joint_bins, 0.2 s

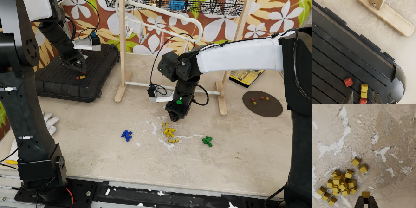R joints 47 115 86 -54 -3 -22, 267 -2 45, 2 13 -99, 94 -35 -2, 7. L joints 15 112 98 -68 18 70, 405 360 128, 21 -25 -95, -83 -55 -3, 24. Camera -162 38 539, 70 4 -71, 9 -100 3

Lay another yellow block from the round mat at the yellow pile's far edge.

128 128 128 128 128 128 3 129 128 127 127 131 128 69
